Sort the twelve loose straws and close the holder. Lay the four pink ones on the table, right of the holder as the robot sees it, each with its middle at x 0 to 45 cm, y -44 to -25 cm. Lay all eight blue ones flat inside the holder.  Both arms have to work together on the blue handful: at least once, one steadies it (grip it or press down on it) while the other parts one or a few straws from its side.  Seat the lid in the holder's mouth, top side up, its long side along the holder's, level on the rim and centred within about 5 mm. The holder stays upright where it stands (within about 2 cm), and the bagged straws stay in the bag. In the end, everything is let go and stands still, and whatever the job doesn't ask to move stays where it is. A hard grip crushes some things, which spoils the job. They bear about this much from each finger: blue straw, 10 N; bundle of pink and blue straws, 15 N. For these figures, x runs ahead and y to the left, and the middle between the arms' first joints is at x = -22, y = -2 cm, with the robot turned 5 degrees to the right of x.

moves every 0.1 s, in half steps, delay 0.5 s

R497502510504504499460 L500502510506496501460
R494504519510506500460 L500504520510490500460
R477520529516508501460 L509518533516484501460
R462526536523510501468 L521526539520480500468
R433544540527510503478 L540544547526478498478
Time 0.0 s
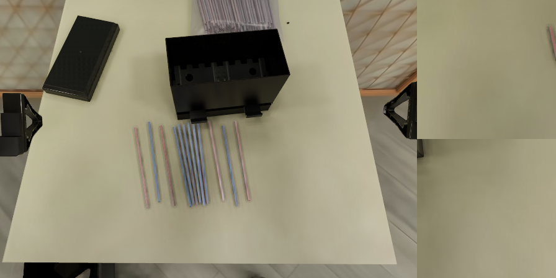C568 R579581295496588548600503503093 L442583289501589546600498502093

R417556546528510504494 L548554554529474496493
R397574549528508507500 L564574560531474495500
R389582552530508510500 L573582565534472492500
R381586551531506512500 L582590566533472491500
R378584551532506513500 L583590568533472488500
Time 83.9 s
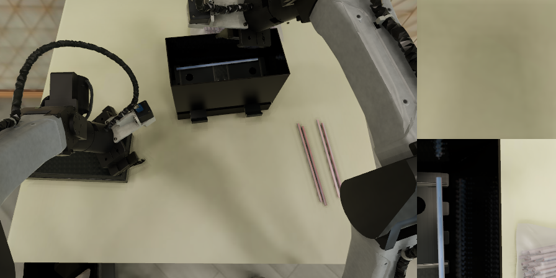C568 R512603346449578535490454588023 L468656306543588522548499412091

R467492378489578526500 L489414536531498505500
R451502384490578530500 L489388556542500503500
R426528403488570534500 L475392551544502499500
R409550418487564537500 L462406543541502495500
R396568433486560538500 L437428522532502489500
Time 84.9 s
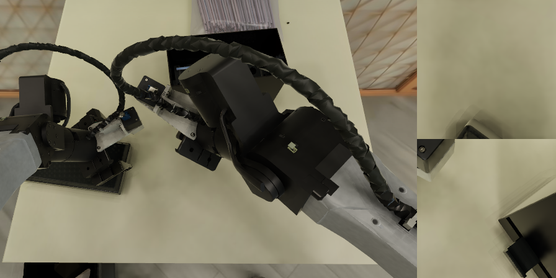C568 R497608299459578547548474584023 L462645301541587528546506412091

R418590506490530517540 L367476482514494485500
R433574520495524514529 L370478487513494488500
R448544524500516510518 L389480498514494492500
R457522522503510508500 L401482504514492495500
R468506517506506505500 L427482512514492499500
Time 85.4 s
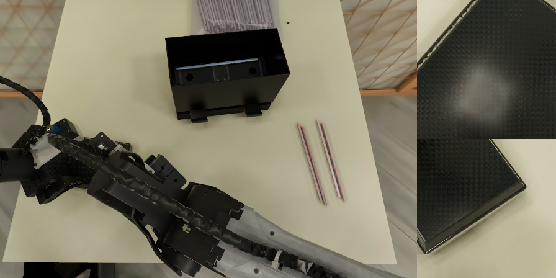C568 R475627282458578546568493573052 L438643292549582530554498416091

R475502513505504504500 L438482521515492504500
R481504512506504501500 L458482524514494505500
R483504510506502501500 L467482527514496505500
R486506511506502501500 L475482526514496505500
R486506511506502501500 L475482526514496505500
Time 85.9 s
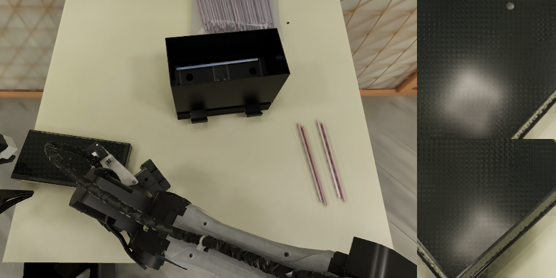C568 R467641283460580545575501566090 L414644285554577533561492421091

R487504510 L475482526515496506500
R490500507 L475482526515496506500
R495496504 L478486524512496506500
L483492518509498506500
L488496511505498504500
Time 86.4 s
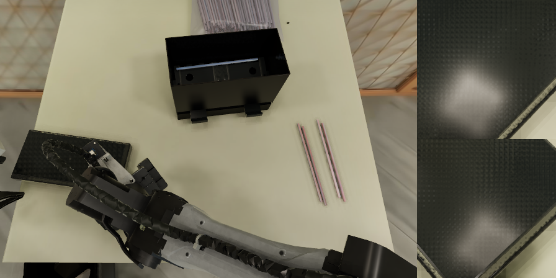C568 R466642283460579546576501565090 L412644285554577534561491422091

L492500506
L495502504
hold
hold
hold
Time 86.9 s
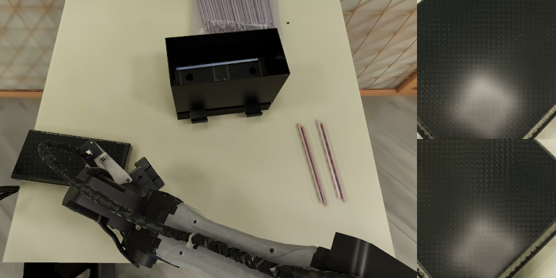C568 R465642284460578548576500565090 L410642288552576539563497422091

hold
hold
R492506503501502502500 L495512504501502504500
R485512506502504506500 L490524510503502508500
R478540507502508506500 L491550512503506508500
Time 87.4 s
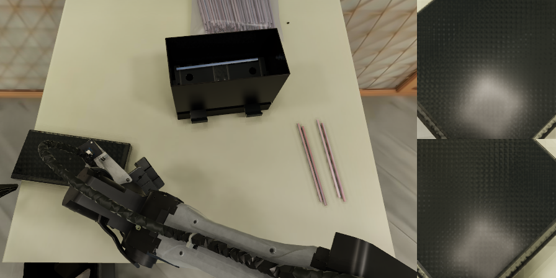C568 R465642284460578548576500565090 L409642288551576540563498422091

R475564506501508504500 L497572512502508506500
R483568500500506500500 L508570501497506500500
R493558498499504496500 L516558495494506495500
R497528500 L516530495496506498500
R500510503 L512516496497506500500
R501504504 L512508496
R502504503 L511508494
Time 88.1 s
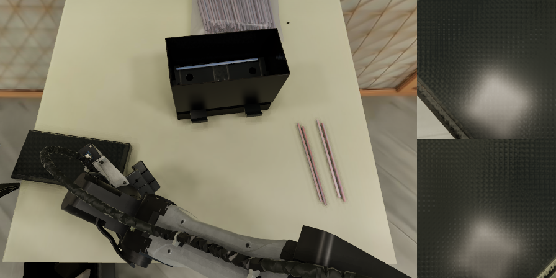C568 R462649284460578548577500563090 L407649290550576541563500422091

R502504503 L511508494
R502504503 L511508494
R503504500 L511508494
R503506500 L510506493
R503504500 L505504494
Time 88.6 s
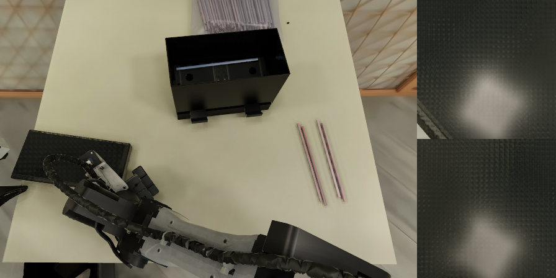C568 R461654284461578549578499563090 L407653290551576539563498422091

R503504500 L501504494
L499502498
hold
hold
hold
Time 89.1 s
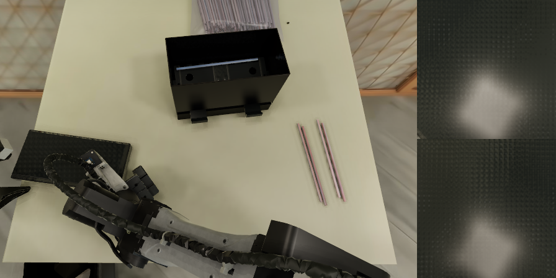C568 R461654284462578549578499562090 L409654290553576538561498421091

R498504504 L503500508501498502500
R495506506 L506502515
R490508513 L514502519
R485506516 L517500522503496500500
R484508519 L520498517
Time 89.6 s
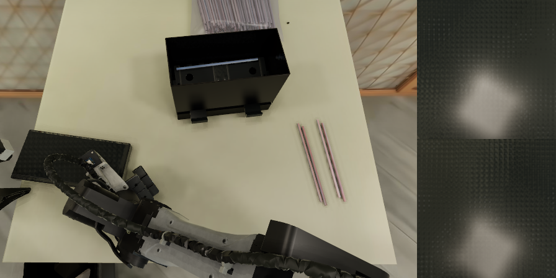C568 R461654284462578549578499562090 L409654289552576538561497421091

R486510518 L522498516503498500500
R492512519 L512498513
R494514519 L501496512504500505500
R491510512498496497500 L505496506
R488508504497492500500 L511496504502502503500
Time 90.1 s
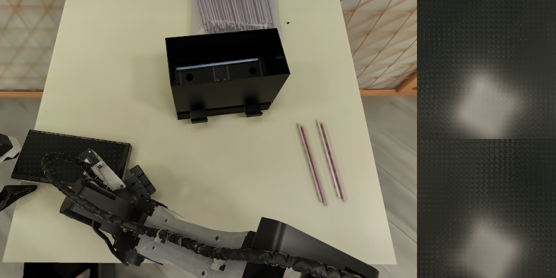C568 R459655285461578550578500562090 L412655291553576537560496420091

R478500497498488504500 L520494500500504497500
R466492495500486510500 L529492496500506493500
R455484493501484514500 L537490493497506490500
R445474496503482520500 L546486488495506484500
R442470496502482523500 L550486487494506482500
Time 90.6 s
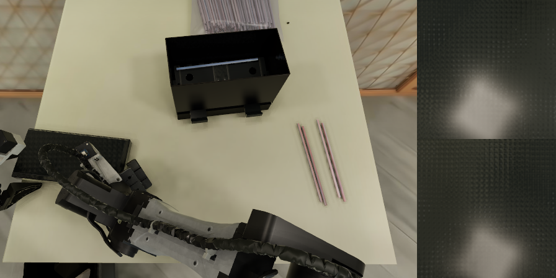C568 R457655289462577551580500560090 L413655292553576538562496422091

R435464493502480526500 L554484485495508479500
R434464492503480525500 L554484485495508479500
R436466490502480523500 L554484485495508479500
R436452490502480523500 L554476485495508479500
R436438490502480523500 L554468485495508479500
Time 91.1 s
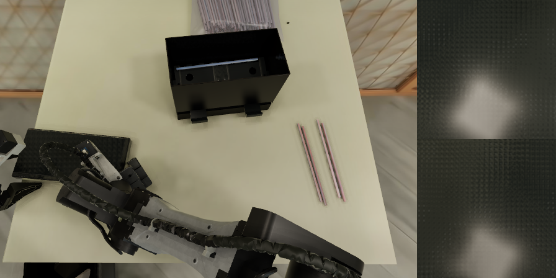C568 R457655290462577552580500560091 L413655292553576538562496422091

R437426489502480523500 L554454485495508479500
R437412489501480524500 L554442485495506479500
R436390490502480526500 L552420486496506481500
R434370489503480528500 L552402489496506481500
R433358490504480529500 L550400490496506481500
R436354490505482531500 L550408487496506481500
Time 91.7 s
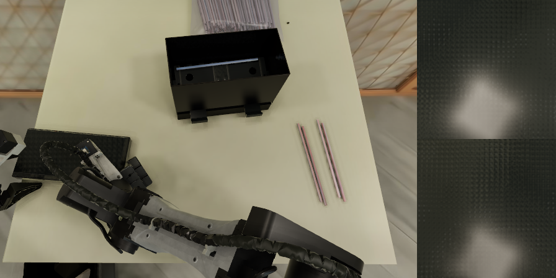C568 R457655290462577551580500560091 L414655292553576538562496422091

R437372489505482531500 L552428483495506479500
R440386490505482531500 L556442481492506479500
R439400488505482531500 L554454482492506479500
R437404489505482531500 L552458483495506479500
R436404490507482532500 L551460485496504481500
